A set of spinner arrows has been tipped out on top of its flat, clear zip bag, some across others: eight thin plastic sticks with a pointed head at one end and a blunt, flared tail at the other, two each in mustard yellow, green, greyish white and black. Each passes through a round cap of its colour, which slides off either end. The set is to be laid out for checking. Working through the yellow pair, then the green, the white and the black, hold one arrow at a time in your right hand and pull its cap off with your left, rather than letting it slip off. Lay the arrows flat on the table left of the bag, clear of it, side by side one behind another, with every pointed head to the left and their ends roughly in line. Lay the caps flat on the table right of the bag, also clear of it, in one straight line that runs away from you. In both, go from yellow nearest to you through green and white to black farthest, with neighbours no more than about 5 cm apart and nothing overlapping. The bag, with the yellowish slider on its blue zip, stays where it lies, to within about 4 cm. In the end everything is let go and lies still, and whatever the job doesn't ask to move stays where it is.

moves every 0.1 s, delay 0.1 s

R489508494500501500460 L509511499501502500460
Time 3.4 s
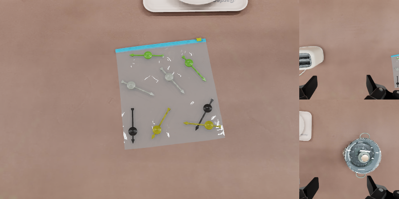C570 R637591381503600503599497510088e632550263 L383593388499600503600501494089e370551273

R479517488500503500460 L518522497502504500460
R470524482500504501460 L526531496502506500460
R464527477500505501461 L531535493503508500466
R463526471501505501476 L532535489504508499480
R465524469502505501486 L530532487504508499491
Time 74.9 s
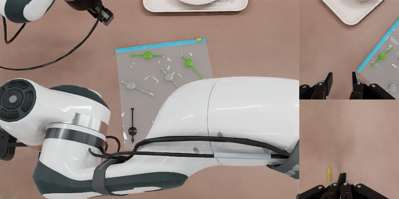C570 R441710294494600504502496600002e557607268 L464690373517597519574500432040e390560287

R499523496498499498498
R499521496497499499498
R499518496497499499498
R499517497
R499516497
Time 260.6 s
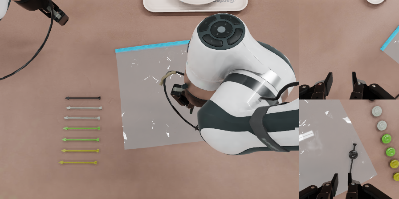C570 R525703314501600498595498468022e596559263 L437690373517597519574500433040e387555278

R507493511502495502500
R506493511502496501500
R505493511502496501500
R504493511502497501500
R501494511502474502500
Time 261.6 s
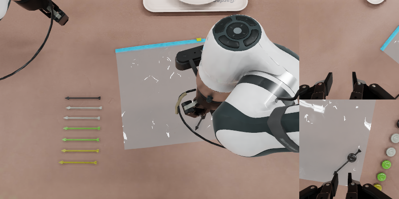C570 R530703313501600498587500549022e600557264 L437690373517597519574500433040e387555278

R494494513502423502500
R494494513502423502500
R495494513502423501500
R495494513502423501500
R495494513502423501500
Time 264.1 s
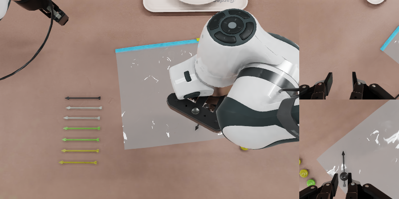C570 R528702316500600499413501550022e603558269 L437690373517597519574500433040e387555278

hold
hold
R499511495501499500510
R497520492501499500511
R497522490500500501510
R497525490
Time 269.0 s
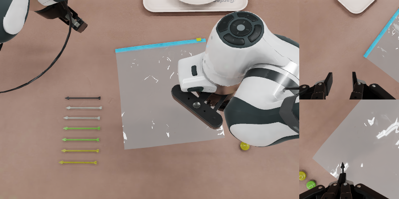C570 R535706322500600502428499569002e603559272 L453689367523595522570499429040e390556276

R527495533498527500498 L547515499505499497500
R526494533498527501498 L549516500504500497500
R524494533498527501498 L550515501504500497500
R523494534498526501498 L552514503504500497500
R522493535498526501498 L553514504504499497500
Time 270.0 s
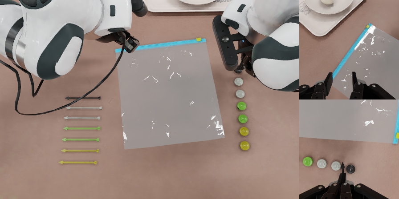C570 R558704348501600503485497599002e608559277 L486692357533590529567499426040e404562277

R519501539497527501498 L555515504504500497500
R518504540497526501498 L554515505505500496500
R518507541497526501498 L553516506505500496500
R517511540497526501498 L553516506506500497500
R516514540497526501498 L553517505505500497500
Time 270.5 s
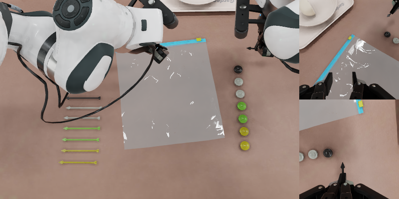C570 R568704360501600503518497598002e610561281 L504694353539587532565498424040e413567276

R514516537497524501498 L554516505506500497500
R512516535497522501498 L555516504506501496500
R505513525497538502498 L554516505506501496500
R499509517498555502498 L554517505506500496500
R495506510498568502498 L553519507505500497500
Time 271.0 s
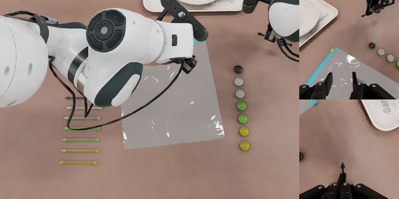C570 R576708369501600502558498582002e608564286 L521695348544583534563498422040e423574274

R491503506498574502498 L554520508506500496500
R490502505498576502498 L554523514506501496500
R491502506499577502498 L553527519506501496500
R493503506499578501498 L552530523506501496500
R494504506499578501498 L552532525506500496500
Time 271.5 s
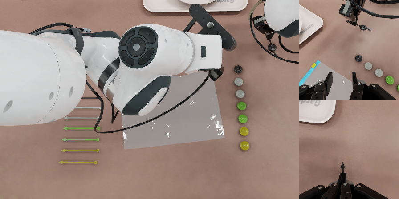C570 R575708370501600502600499497002e604565284 L537698348549580536561499421040e431584273

R494504505499578501498 L552531528505500496500
R494504505499577502498 L552529530505500497500
R494504505498554502498 L550525534504500498500
R494503505498530501498 L545522535
R495503505498513501498 L535519531
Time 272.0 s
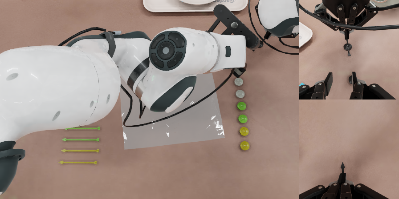C570 R575708369501600501565500424002e600565282 L553703354552576539561499420040e439598275

R495502506499506501498 L530518529
R494502506 L524518527
R493502506 L521519526
R493502506 L516518523
R495502505 L513519521
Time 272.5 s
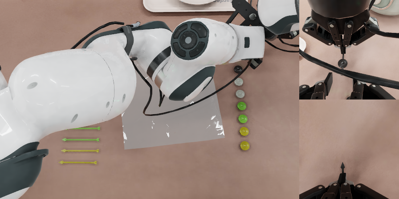C570 R574708370500600501560501420002e599566282 L562704359553576539560499420040e442608278

R497502504 L511518519
R500502502 L510518519
L509518518
R502499499 L508518518
R501498499 L508518518
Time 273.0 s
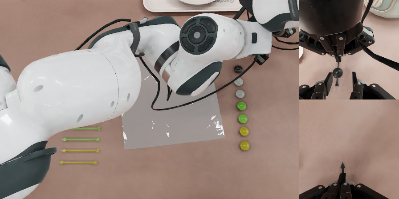C570 R573709371500600500560500420002e597567283 L566704361553575538560498420040e442613279

R501498498 L506518517
R500498498 L504518516
R500498498 L501517514
R500498498 L499517513
R500498498 L498517512
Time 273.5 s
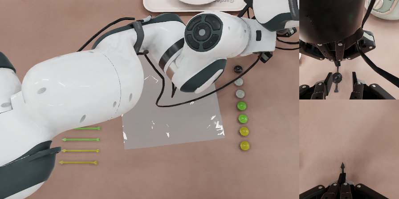C570 R574709371500600500560500420002e597567283 L568705362554575538560498420040e443617281

R500498498 L498517512
R500498498 L499514511
R500498498 L502508508
R500498498 L505502503
R500498498 L505497500
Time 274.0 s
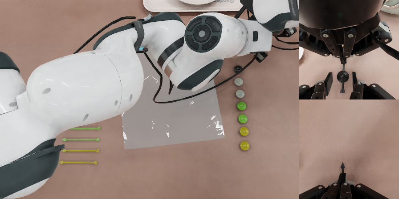C570 R574709371500600500560500420002e597567283 L566710366551576540561500421040e443621282

R500498498 L504495498
R500498498 L501495499
R500499498 L499497499
R501499498 L498499499
R501500498 L497500499
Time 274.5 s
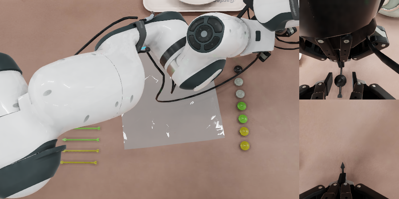C570 R574709371500600501560500420002e597567283 L568709366552575540561500421040e443622282

L497500499
L497500499
L497500499
L497500499
L497500499
L497500499
L498500498
L498499498
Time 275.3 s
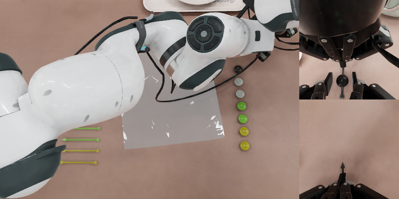C570 R574708371500600500560500420002e597567283 L567709366552576540561500421040e443622282

L499499498
L499498498
L500499498
L501500498
hold
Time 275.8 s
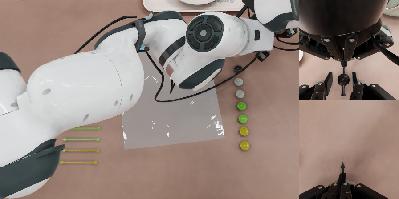C570 R574709371500600500560500420002e598567283 L567709366552576540561500421040e443621282

hold
hold
hold
hold
L500500501500500500460
L500500501500500500460
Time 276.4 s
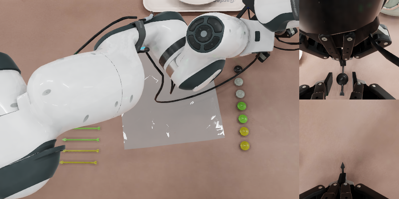C570 R574709371500600500560500420002e598567283 L567709365552576540561500421040e443621282

L500500501500500500460
L500500501500500500475
L500500501500500500481
L500500501500500500481
L500500501500500500481
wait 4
L497498498
L493496495
L487494490
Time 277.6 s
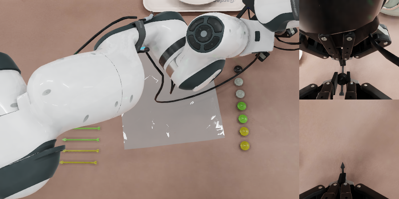C570 R574709371500600500560500420002e598567283 L567709365551576540561500421020e443620281

L482493485
L478494480
R502501499 L475495476
R502501499 L474498476500498500490
R502501499 L475499477500496500490
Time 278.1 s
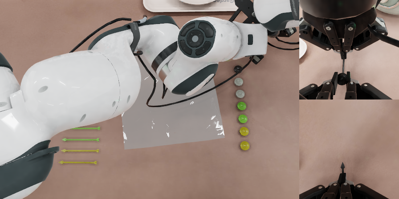C570 R573708371500600501560501420002e598567283 L561708362551575541562500421020e443613278

R502501499 L479504481500488500490
R502501498 L483507486500482500490
R501501499 L489511489500482500490
L496512490500485500490
L500514494501490499490
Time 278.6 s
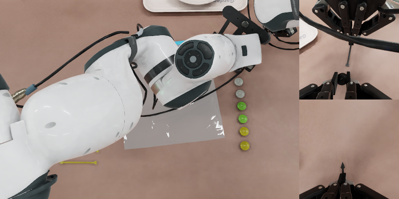C570 R573708371500600501560501420002e598567283 L555709358543576548575500433020e445610269

L500515498501494499490
L501516501501497499490
L503515501
L505513501
L507511500
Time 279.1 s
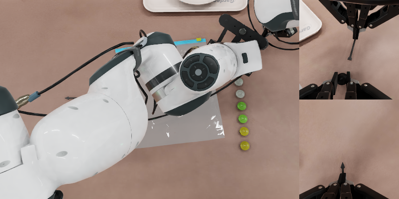C570 R574708371500600500560500420002e598567283 L553713357539577551578501438020e446612265

L508509499
L509507499
L510505500
L510505500
L510504500
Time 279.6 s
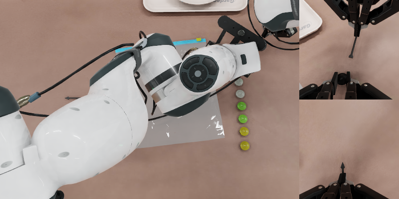C570 R574708371500600500560500420002e598567283 L553714357539577551578501438020e447614265

L508505500
L506504500
L504502500
hold
L500497500
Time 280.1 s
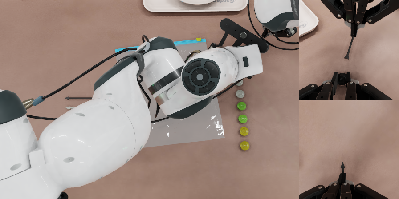C570 R574708371500600500560500420002e598567283 L556716357541576551578500438020e447617265

L498497500
L498498500
L497499499
L497499499
L497499499
L497499499
L497499499
L497499499
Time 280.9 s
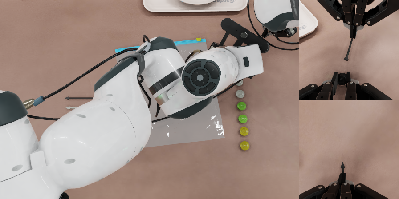C570 R574708371500600500561500420002e598567283 L556716358541575552578500437020e447617264

L497499499
L497499499
L497499499
L498499498
L499500498
L500500498
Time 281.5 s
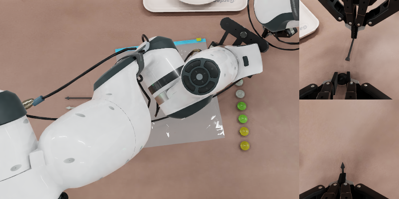C570 R574709371500600500561500420002e597567283 L555715358541575552578501438020e447617264

L500501497
L501501497
L501501498
hold
hold
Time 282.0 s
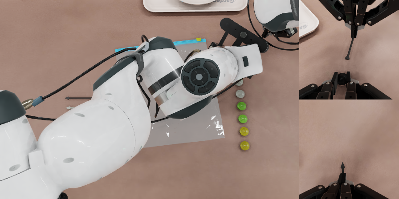C570 R574709371500600500561500420002e597567283 L555715357541576551578500437020e447616264

hold
hold
L500500500500500500520
L500500500500500500520
L500500500500500500520
L500500500500500500514
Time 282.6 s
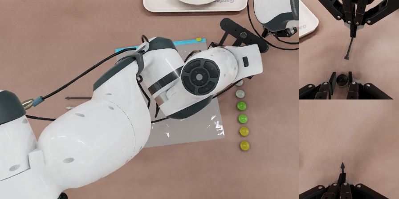C570 R574709371500600500561500420002e597567283 L555715357541576551578500437038e447616264

hold
hold
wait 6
L500487500
L500474500
L488467497499500501500
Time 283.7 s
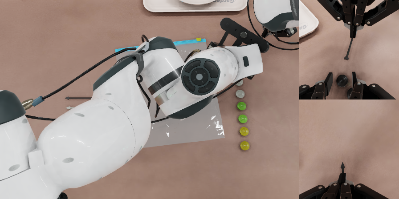C570 R574709371500600500561500420002e597567283 L556714357541575551578500437040e447613264

L474465492498500503500
L465470489497500504500
R490497497500494500498 L456477489496500504500
R480494494500488500498 L451483490496501504500
R474493492501485500498 L453488493496501503500
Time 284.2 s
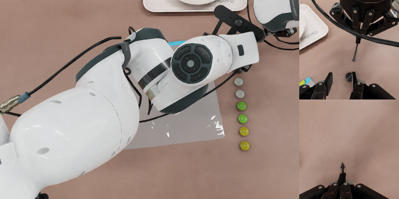C570 R572708371501600501563500422002e597567283 L546703356540578549578500437040e443600263

R469492489501482501498 L451491497497501503500
R468493488501481502498 L450492501497501503500
R471493488501481502498 L453493505497501503500
R471493489501481502498 L452492506496501502500
R470493489501480502498 L452491507496501502500
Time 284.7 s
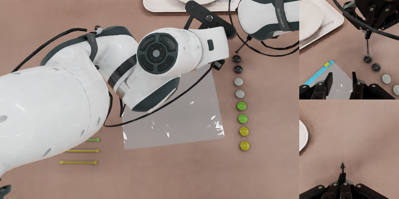C570 R561707368501600502577501436002e595567281 L529702356536581546578501437040e436587265

R470494490501481502498 L455490507497502502500
R469495489502480502498 L454490507497502502500
R469496489502480502498 L453489507497501502500
R470497490502481502498 L456490507497501501500
R469497491502481502498 L455489508497501501500
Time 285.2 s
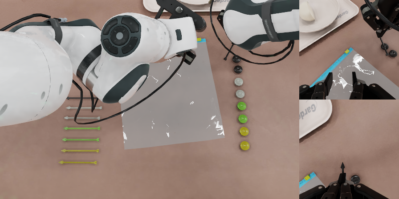C570 R550706364499600503589502455002e593567280 L511700358534584542577501436040e427577270

R468498492502480502498 L454489509497501501500
R469499493502481502498 L456489509
R468500493503480501498 L454489510498501501500
R467501493503480501498 L454489510498501502500
R468501494503481501498 L456489510498500502500
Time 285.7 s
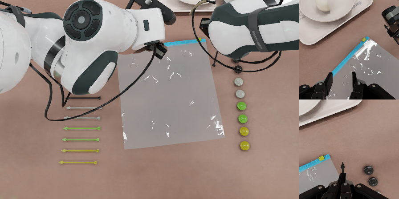C570 R539705361498600504597503476002e592568279 L494699360532587538576501435040e417569275

R467502494503480502498 L455489511497500502500
R467502494503480502498 L454489510497500501500
R468502495502481502498 L456490510497500501500
R467501494502481502498 L454489510497500502500
R466501494503480502498 L453489511497500502500
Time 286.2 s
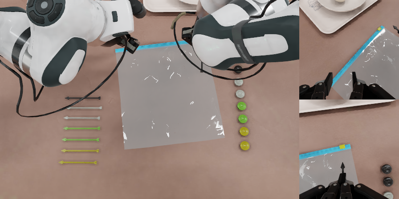C570 R527706357496600505600504497002e589570279 L478697362529589535576501435040e406564279

R467501494503481501498 L455489510496500502500
R466501493503480501498 L454489510496500502500
R465501493502480501498 L453489510496500502500
R467501493502481502498 L455489510496500502500
R467501493502481502498 L454489510496500502500
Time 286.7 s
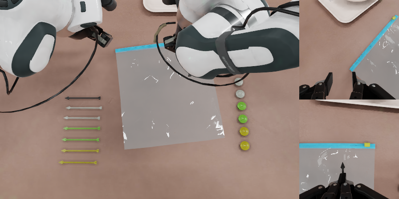C570 R516706354494600507598504519002e586572279 L461696365527591532575501434040e396559280

R466501493502480501498 L453489510496500502500
R467500493502481501498 L456489510496499502500
R466500492502480501498 L455489510496498501500
R466500492502480501498 L455489510496498501500
R467500492501481501498 L457489510496498501500
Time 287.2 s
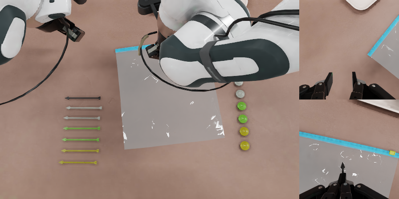C570 R505706352492599508591504540002e583575280 L444695367523593528574502432040e387556279

R466500492501481501498 L455489511496498501500
R465500491502480500498 L455488511496498501500
R467500492502481500498 L457488511496499500500
R466500491502480501498 L455488511497498500500
R465500491501480501498 L453488512497498501500
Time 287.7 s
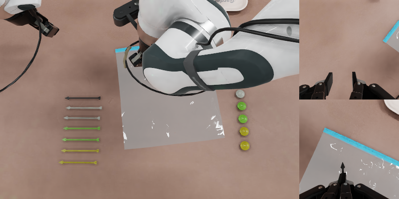C570 R493706349490599509581502559002e579579281 L427693369520595523573501431040e381554277

R467500492501481501498 L455488512497498501500
R465500491502480501498 L453488512496498501500
R462500491502479501498 L452488513496499501500
R466500491502481501498 L457488513497499501500
R461500490502479500498 L470489512
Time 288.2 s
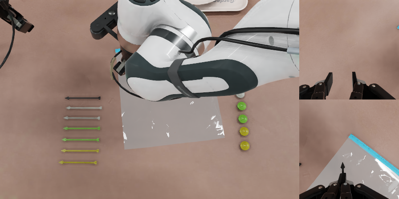C570 R482706345488599510565500576002e576584281 L411692371518597519573500431040e377552275

R458500489502477500498 L484490511
R452499488503474501498 L493492509
R449500488503473501498 L496493509
R448501488503473501498 L496493509
R448503488503473501498 L496493509
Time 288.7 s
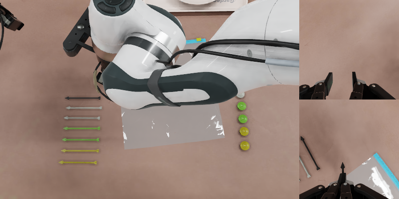C570 R467706341486599510541496591002e571591282 L408692371517597519573500431040e376552274

R448506489503473501498 L496493509
R452509490503474502498 L496493509
R461508493502480502498 L498495507
R467509495502483502498 L499498505
R472508496502486501498 L500501502
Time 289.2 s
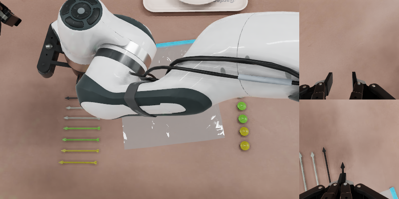C570 R453709337484598510515492599002e565603282 L407689373518597519573500432040e375552274

R474506496501487501498 L500502501
R479503496500490501498 L500503500
R483504497500492502498 L500503500
R488505499500494502498 L501503500
R491506498499495502498 L501503500
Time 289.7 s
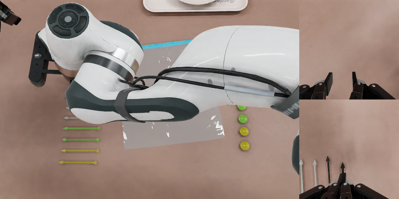C570 R448712337483598511505490599002e562610282 L407689373518597519573500432040e375552274

R492505498499496502498 L501503500
R492505498499496502498 L501503500
R492505498499497502498 L501503500
R492504498499497502498 L501502500
R492502498499497502498 L501502500
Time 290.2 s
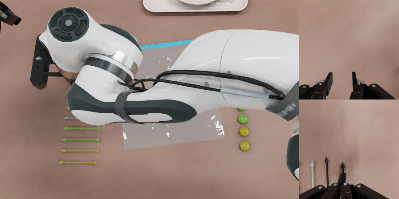C570 R448715337484598511504490599002e562613282 L407689373518597519573500432040e375552274

R492500498499497502498
R493499497499497502498
R494499497499497502498
R494499497499497502498
R494499497499497502498
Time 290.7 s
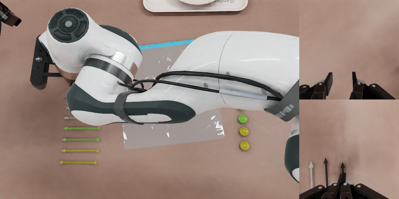C570 R447716337483598511504490599002e562614282 L407690373517597518573500432040e375552274

R494499497499497502498
R496499499
R498499501
R499499502
L500499502
